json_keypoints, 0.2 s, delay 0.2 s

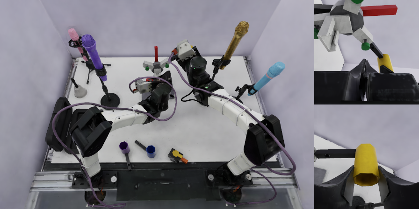R 467 -136 324, 99 9 -7, 11 -86 51, 41. L 420 -31 263, 100 2 -9, 9 0 100, 0. Camera -157 12 948, 51 1 -86, -1 -100 -1
{"right": {"points": [347.6, -146.5, 333.0, 463.4, -110.0, 308.7, 470.3, -162.1, 339.6]}, "left": {"points": [300.1, -33.9, 273.7, 420.4, -31.0, 273.1, 418.7, -31.0, 253.2]}}

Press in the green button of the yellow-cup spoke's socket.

{"right": {"points": [347.0, -142.1, 327.4, 464.3, -119.6, 312.4, 467.2, -136.6, 322.5]}, "left": {"points": [300.1, -33.7, 273.7, 420.4, -31.0, 273.1, 418.7, -31.0, 253.2]}}
